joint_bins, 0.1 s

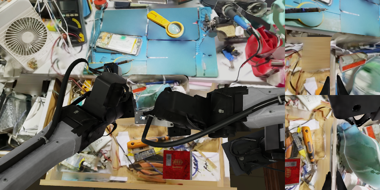R joints 62 74 40 -24 12 -18, 173 -51 77, 42 36 -83, 90 -29 33, 7. L joints -50 88 48 -14 -3 -34, 252 28 68, 42 -41 -81, -31 -90 29, 10. Camera -3 5 700, 37 -3 -93, -30 -95 -9

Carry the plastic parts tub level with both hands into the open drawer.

128 133 121 140 128 128 0 128 135 122 139 128 128 0
